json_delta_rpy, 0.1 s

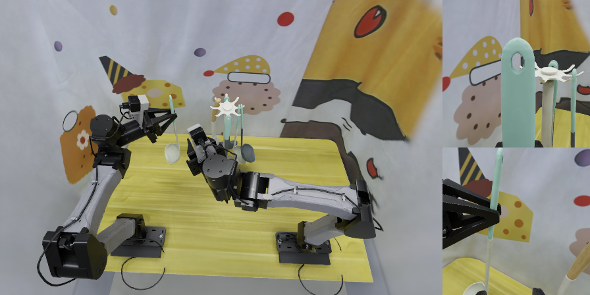R 196 81 397, 87 48 -11, 49 -86 12, 33. L 280 162 404, 47 -88 12, -88 -47 -2, 19. Camera -165 0 926, 54 1 -84, 4 -100 1

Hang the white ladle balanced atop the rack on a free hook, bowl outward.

{"right": {"position": {"x": -1.7, "y": -12.7, "z": -6.6}, "rotation": {"roll": 0.1, "pitch": 0.1, "yaw": -1.1}, "grip": 0.37}, "left": {"position": {"x": 5.5, "y": -5.8, "z": -4.5}, "rotation": {"roll": 1.4, "pitch": 0.4, "yaw": -1.7}, "grip": 0.07}}
